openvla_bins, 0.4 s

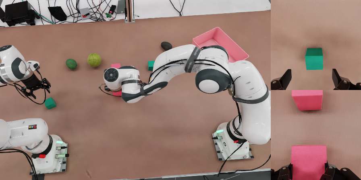R -117 0 1202, 0 20 98, 100 -8 2, 57. L -565 32 1121, 13 64 76, 90 -40 18, 83. Camera 1115, -2 -45 -89

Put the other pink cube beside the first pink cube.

129 127 126 128 128 128 241 135 154 163 128 125 123 240
